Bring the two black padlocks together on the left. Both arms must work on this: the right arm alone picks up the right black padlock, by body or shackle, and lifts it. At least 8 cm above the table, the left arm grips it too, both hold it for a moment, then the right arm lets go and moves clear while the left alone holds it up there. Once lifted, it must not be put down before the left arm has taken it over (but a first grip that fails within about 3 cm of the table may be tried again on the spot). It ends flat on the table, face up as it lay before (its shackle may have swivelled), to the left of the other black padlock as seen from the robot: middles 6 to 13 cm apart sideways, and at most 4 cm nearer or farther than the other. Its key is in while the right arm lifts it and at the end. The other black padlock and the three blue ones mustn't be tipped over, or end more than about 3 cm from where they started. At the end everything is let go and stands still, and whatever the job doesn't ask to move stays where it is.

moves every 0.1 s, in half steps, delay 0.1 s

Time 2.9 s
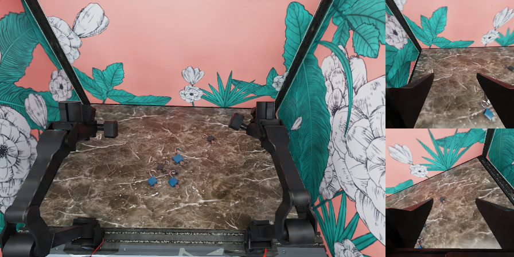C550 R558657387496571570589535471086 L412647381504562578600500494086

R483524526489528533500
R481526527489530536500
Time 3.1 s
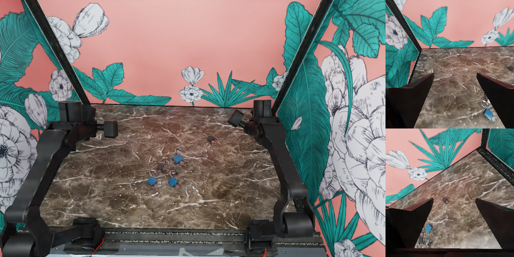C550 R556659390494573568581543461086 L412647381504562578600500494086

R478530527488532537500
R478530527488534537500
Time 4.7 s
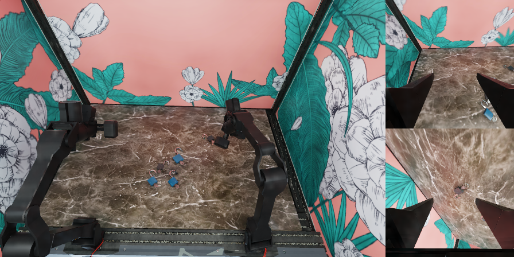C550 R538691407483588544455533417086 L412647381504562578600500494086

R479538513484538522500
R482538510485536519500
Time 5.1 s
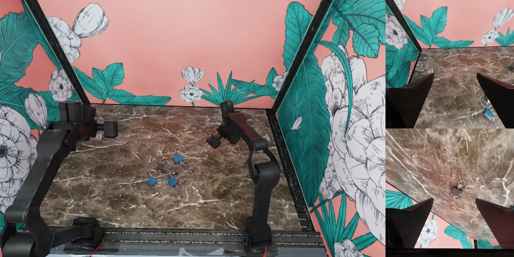C550 R534699409482590539432518429086 L412647381504562578600500494086

R483530507488528516500
R484526506488526513500
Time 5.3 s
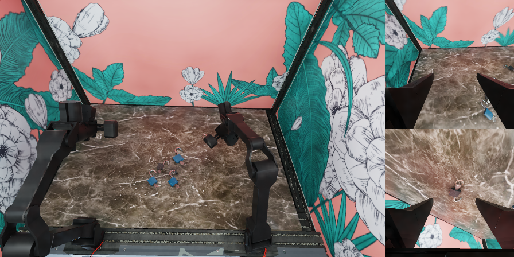C550 R532702409481591537425511435086 L412647381504562578600500494086

R487522506491524511500
R490522504492520509500
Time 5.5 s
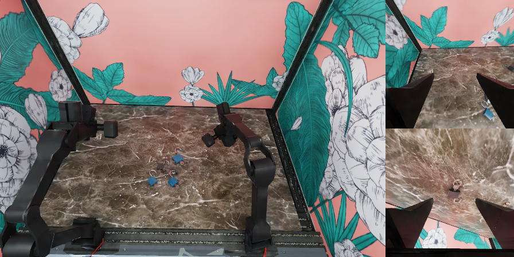C550 R531705410481592535419506442086 L412647381504562578600500494086

R491518502492518507500
R493514504494514505500
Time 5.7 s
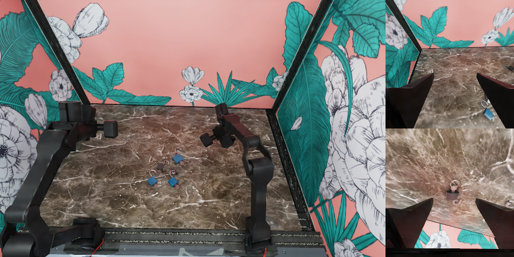C550 R530707410481592534415502447086 L412647381504562578600500494086

R495510504495510504500
R496504501498506504500
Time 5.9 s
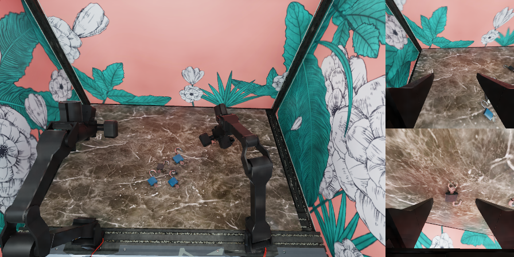C550 R530708410481593533413500450086 L412647381504562578600500494086

hold
hold
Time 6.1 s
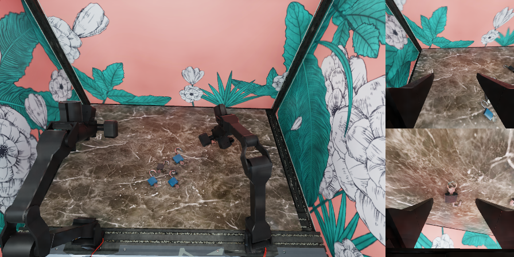C550 R529709410481592533413499451086 L412647381504562578600500494086

hold
hold
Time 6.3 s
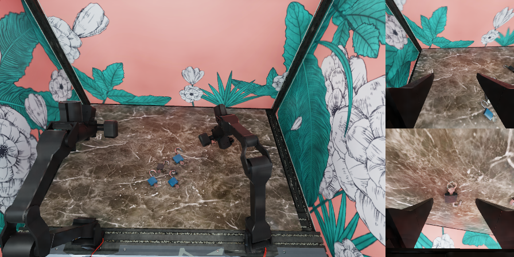C550 R529708410481592533413499451086 L412647381504562578600500494086

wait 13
R501504502500502500463
R503506503500504500463
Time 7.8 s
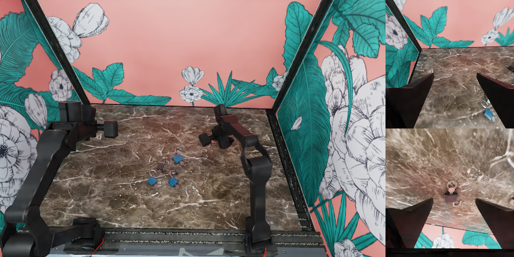C550 R529708410481592533413499451072 L412647381504562578600500494086

R504508505499506498477
R504508505499506498500
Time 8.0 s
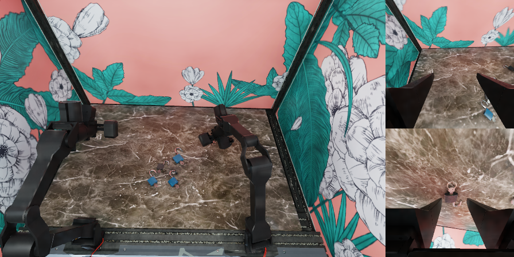C550 R529709411481592533412499453041 L412647381504562578600500494086

R501506507500506500508
R502506506500506500500
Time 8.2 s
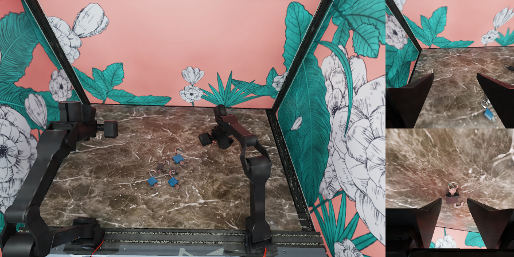C550 R530710411482593533411499455050 L412647381504562578600500494086

R501506504501506502500
R502504506502506499500
